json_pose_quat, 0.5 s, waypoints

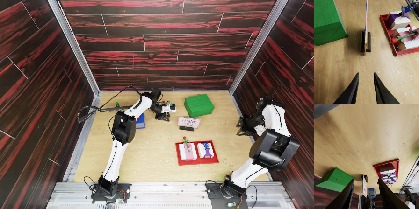R 286 -417 145, 8 24 -97, -94 33 0, 55. L 411 -17 90, -14 -67 -73, -99 16 4, 35. Camera -123 50 883, 64 1 -77, 0 -100 -1
{"right": {"position": [0.286, -0.417, 0.145], "rotation": [0.103, -0.575, 0.808, 0.072], "gripper": 0.055}, "left": {"position": [0.411, -0.017, 0.090], "rotation": [0.291, 0.609, -0.703, 0.225], "gripper": 0.035}}

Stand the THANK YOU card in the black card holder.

{"right": {"rotation": [0.104, -0.575, 0.808, 0.072]}, "left": {"position": [0.410, -0.020, 0.119], "rotation": [0.294, 0.592, -0.707, 0.252], "gripper": 0.036}}
